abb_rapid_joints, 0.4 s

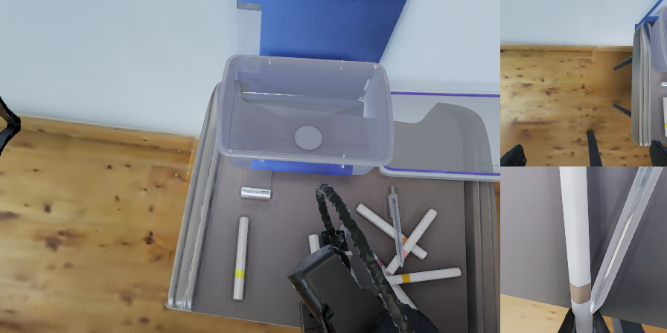R joints 41 63 28 -45 4 31, 143 -121 39, 18 7 -98, 16 -99 -4, 14. L joints 13 77 98 -84 7 12, 274 273 316, 46 -2 -89, -1 -100 2, 93. Camera 102 -16 704, 36 3 -93, 8 -100 0
T_ROB_R: MoveAbsJ [40.5,62.5,28.3,-45.1,3.5,30.9], vmax, fine, tool0;
T_ROB_R: g_MoveTo 14.1;
T_ROB_L: MoveAbsJ [13.2,77.0,98.2,-84.3,7.0,11.9], vmax, fine, tool0;
T_ROB_L: g_MoveTo 93.2;

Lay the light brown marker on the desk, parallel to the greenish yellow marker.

T_ROB_R: MoveAbsJ [41.0,66.3,27.7,-38.4,6.8,40.5], vmax, fine, tool0;
T_ROB_R: g_MoveTo 0.0;
